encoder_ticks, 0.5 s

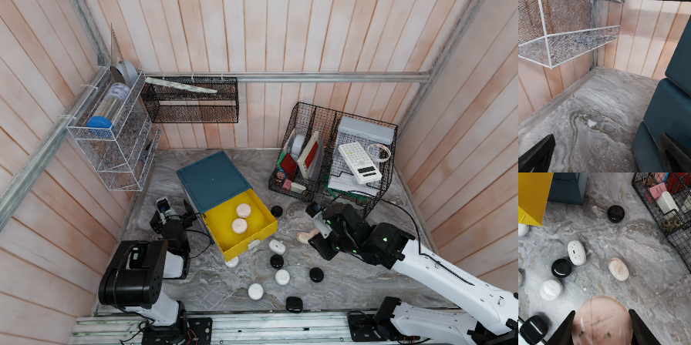R joints 46 63 57 -49 7 6, 211 -112 181, 46 34 -82, 62 -79 3, 48. L joints 0 91 13 69 -23 -9, 363 370 110, 91 38 -15, 40 -92 7, 97. Camera -111 66 888, 63 -1 -78, -2 -100 0
2575,2761,2695,1488,2124,2113,48,2043,3084,2196,2834,1791,1950,97

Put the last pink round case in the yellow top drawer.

2672,2938,3008,1362,1987,1941,43,2043,3084,2196,2834,1791,1950,97
